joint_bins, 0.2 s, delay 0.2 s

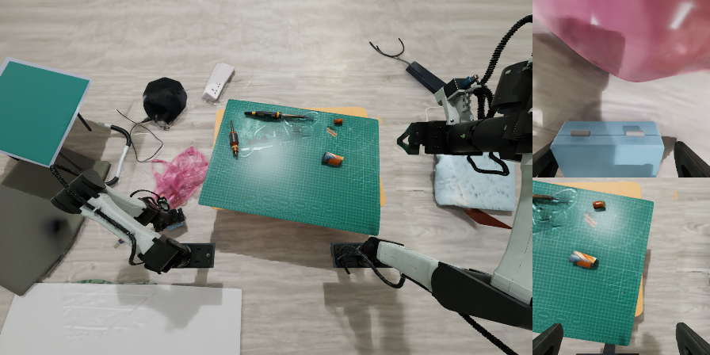R joints -13 77 98 -85 -6 -11, 274 -354 586, 44 0 -90, -1 -100 0, 94. L joints 51 157 46 20 0 27, 142 483 16, -1 -2 -100, 40 -91 1, 94. Camera 39 23 998, 32 0 -95, 0 -100 0

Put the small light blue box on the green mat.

128 128 128 128 128 128 255 128 128 128 128 128 128 255
